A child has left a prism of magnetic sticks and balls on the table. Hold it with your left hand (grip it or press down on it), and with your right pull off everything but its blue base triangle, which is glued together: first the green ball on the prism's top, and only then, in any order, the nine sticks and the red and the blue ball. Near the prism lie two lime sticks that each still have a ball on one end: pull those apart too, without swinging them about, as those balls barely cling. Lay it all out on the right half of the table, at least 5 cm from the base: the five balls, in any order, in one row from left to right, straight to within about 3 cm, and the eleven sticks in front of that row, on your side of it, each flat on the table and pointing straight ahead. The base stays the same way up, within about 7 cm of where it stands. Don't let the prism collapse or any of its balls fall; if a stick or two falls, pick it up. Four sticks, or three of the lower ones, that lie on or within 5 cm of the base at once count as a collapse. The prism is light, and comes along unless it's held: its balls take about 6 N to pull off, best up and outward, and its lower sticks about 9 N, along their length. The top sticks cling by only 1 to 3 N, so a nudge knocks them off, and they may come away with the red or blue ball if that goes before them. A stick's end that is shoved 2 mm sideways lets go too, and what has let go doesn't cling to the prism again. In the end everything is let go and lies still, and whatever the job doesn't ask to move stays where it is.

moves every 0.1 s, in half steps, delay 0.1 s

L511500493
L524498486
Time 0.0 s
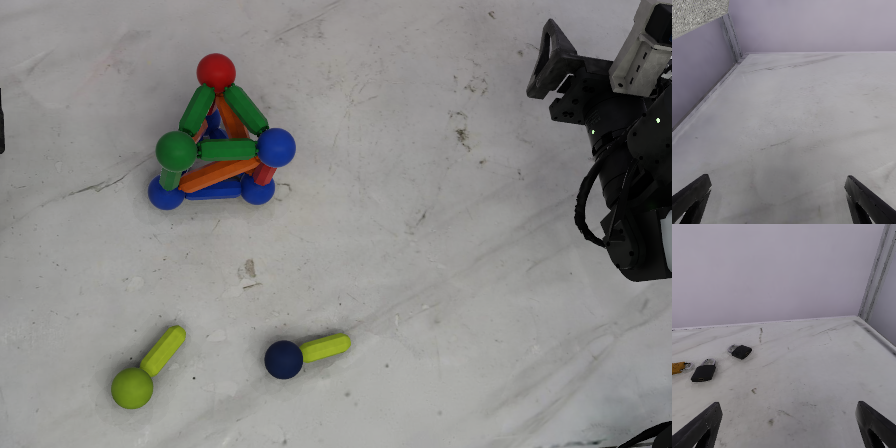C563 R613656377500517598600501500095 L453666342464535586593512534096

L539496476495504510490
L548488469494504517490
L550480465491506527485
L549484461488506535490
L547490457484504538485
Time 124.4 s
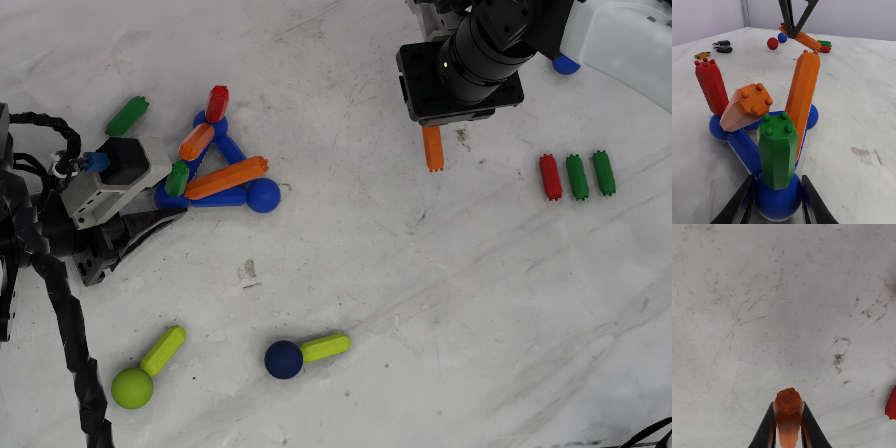C563 R572666352507599515597489523017 L513678327586525545546499411033

R585500473462506502490 L491502507
R585504473460506502490 L493502507
R585510475460506502490 L493502507
R581516477458506501490 L491502507
R569528475458506501490 L491502507
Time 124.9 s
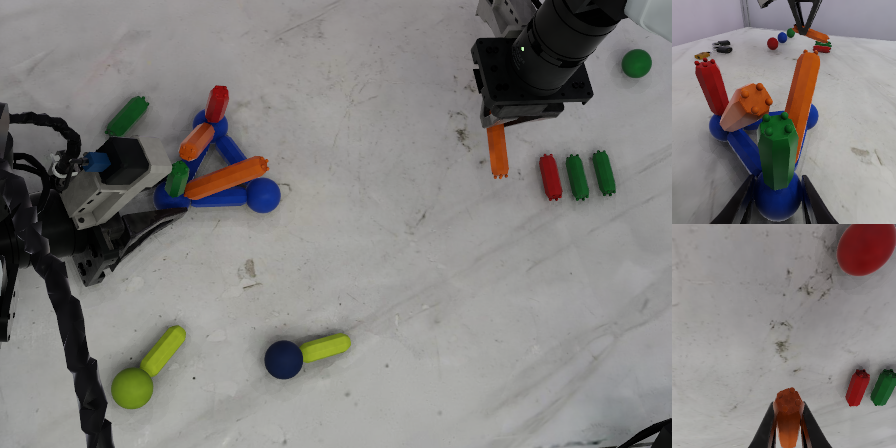C563 R590668353506600497599494515017 L513678327586525545546499411033

R551530473462504502490 L491502507
R535530472466502502490 L493502507
R525520473472500503490 L493502507
R513516475477498504490 L493502507
R505512476483498504490 L491502507
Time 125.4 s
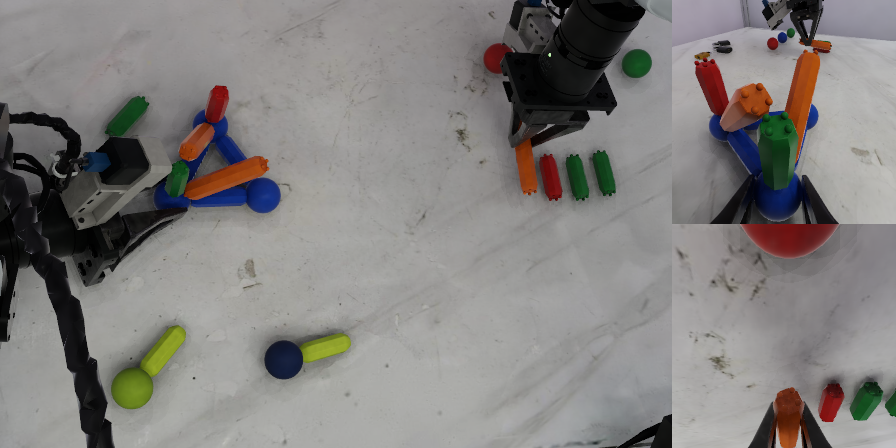C563 R601677352506598481599496511017 L513678327586525545546499411033

R501510476486498502490 L491502507
R498512478488498503490 L493502507
R501516476488498503490 L491502507
R501518474486498500490 L491502507
R501520476486498500490 L493502507
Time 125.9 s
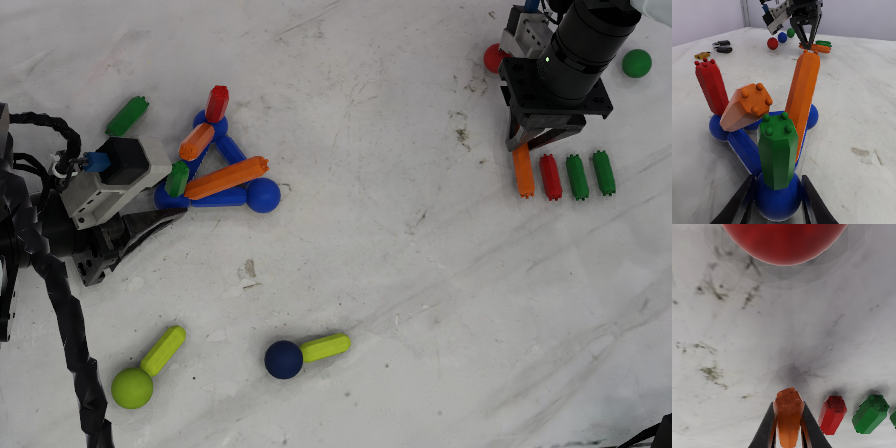C563 R601679352505598480599497511017 L513678327586525545546499411033

R501514476488500501490 L493502507
R501510476488500501490 L491502507
R503506472486498500490 L491502507
R503506468484498500490 L493502507
R503506468484500500490 L493502507
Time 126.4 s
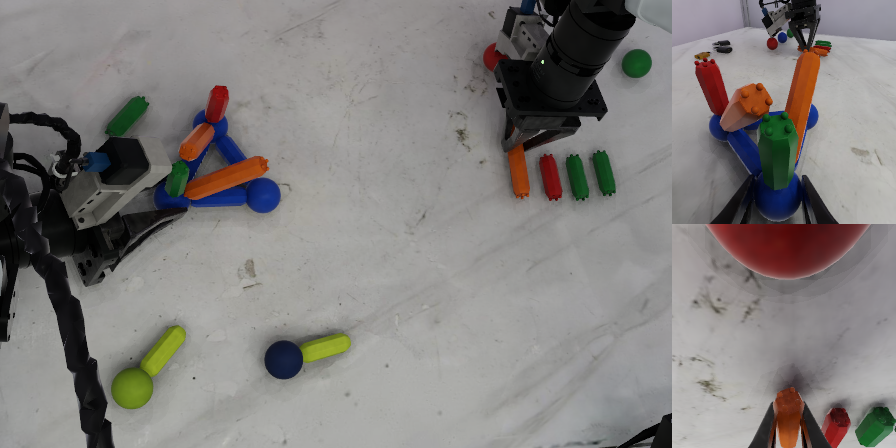C563 R601681353505598481599497511017 L513678327586525545546499411033

R503506468484500500490 L491502507
R503504470484500500490 L493502507
R503504470486500500490 L493502507
R503504470486500500490 L491502507
R503504472486500498490 L491502507
R505506472486500498490 L493502507
R505504472486500498490 L493502507
R502502486486500498490 L491502507
R500498500486500498490 L491502507
R500500500486500498514 L493502507
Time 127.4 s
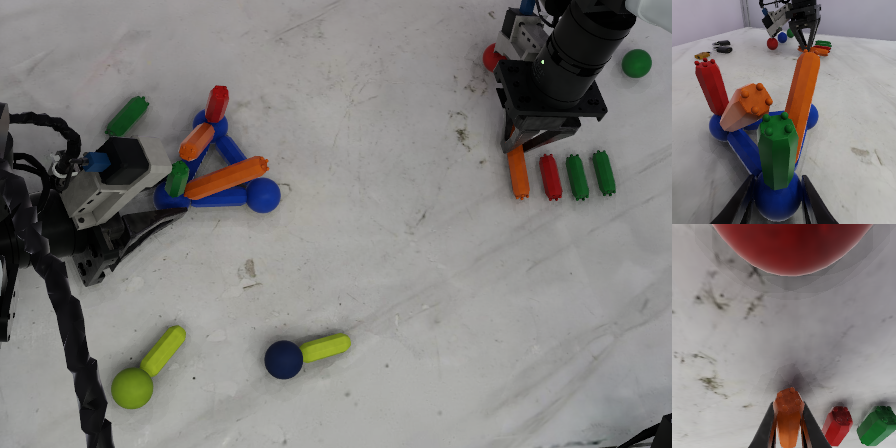C563 R600680353504598479599498511017 L513678327586525545546499411033

R503502494490500499514 L493502507
R504500482488500499512 L491502507
R504500478488500499500 L491502507
R504500478488500499500 L493502507
R504500478488500499500 L493502507
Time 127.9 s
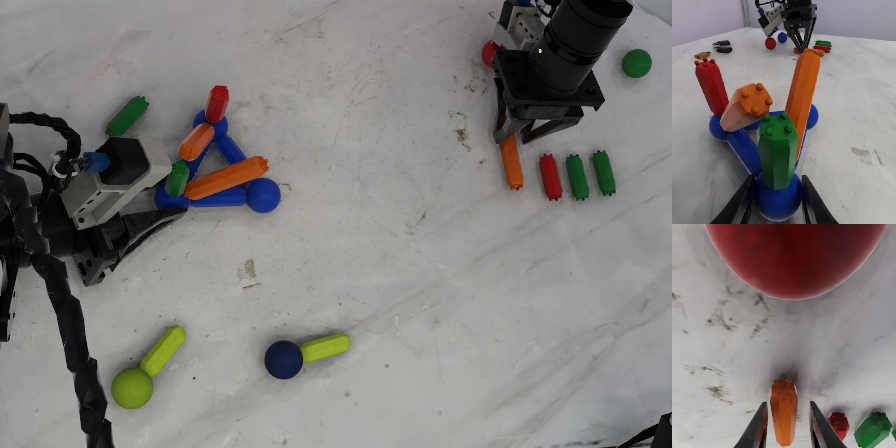C563 R600680355504598479599498511029 L513678327586525545546499411033

R504492480488500499500 L491502507
R504484482490500499500 L491502507
R504464484490500499500 L493502507
R501446492 L493502507
R482438498502498502500 L491502507
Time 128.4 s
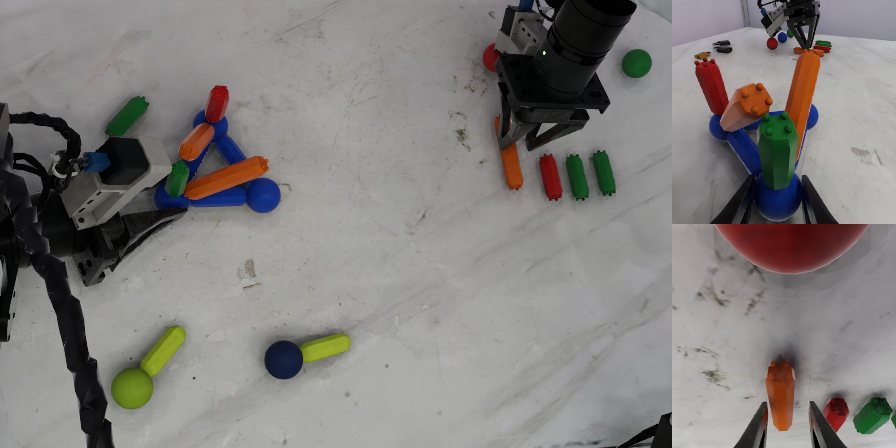C563 R600678352505596474599498511029 L513678327586525545546499411033

R462434502510496505500 L491502507
R446444498520488516500 L491502507
R432446499533482526500 L493502507
R423446504545478533500 L493502507
R420444517554476538500 L491502507
